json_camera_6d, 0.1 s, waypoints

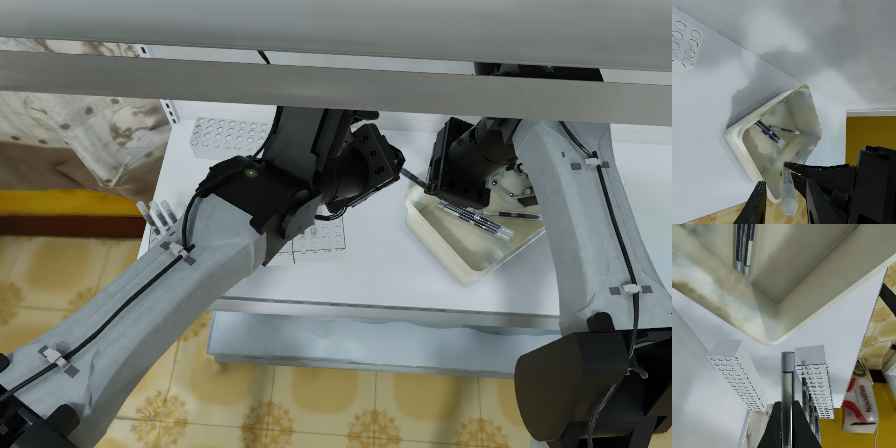R 131 -50 637, -30 28 91, -20 92 -34, 9. L 67 -78 597, 60 -21 77, 67 -40 -63, 29. Camera 711, 0 -46 -89
{"right": {"position": [0.131, -0.050, 0.637], "rotation": [0.933, 0.289, 0.216, -0.204, 0.917, -0.343], "gripper": 0.009}, "left": {"position": [0.067, -0.078, 0.597], "rotation": [-0.434, -0.895, 0.102, 0.668, -0.396, -0.630], "gripper": 0.029}}

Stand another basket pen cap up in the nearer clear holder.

{"right": {"position": [0.131, -0.049, 0.638], "rotation": [0.933, 0.286, 0.219, -0.199, 0.916, -0.348], "gripper": 0.002}, "left": {"position": [0.067, -0.078, 0.597], "rotation": [-0.438, -0.893, 0.105, 0.666, -0.400, -0.629], "gripper": 0.025}}
